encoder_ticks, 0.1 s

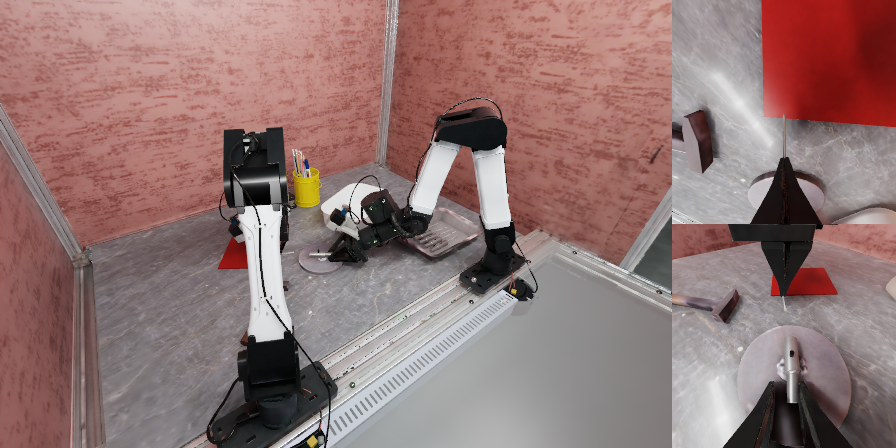R joints 43 110 31 47 -10 -5, 284 5 23, 49 70 -52, 82 -57 0, 27. L joints -25 125 96 -64 -1 -87, 364 129 40, -3 4 -100, 88 -48 -5, 1. Camera -270 375 561, 69 -47 -55, -57 -82 0
2539,3297,2400,2584,1931,1994,27,1761,3466,3143,1324,2036,1055,1

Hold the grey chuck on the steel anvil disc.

2532,3307,2394,2617,1930,1997,0,1730,3452,3123,1358,2035,1036,0
